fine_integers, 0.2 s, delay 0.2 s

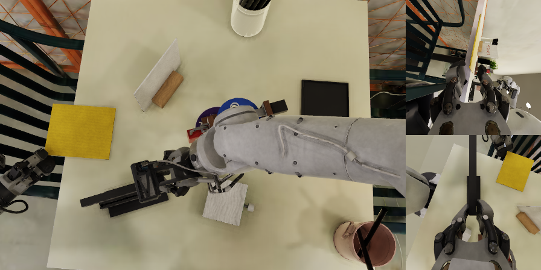R 286 81 160, -26 65 -71, 93 36 -1, 17. L 344 396 7, 78 -61 -18, 20 -3 98, 26. Camera 215 -20 915, 23 2 -97, 7 -100 0
28562,8058,15951,-13830,-20060,-5601,1739,34392,39558,691,15621,8637,5845,2637

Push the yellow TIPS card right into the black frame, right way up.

28561,8057,15950,-13828,-20061,-5598,0,36092,38122,276,15630,8617,5829,2676
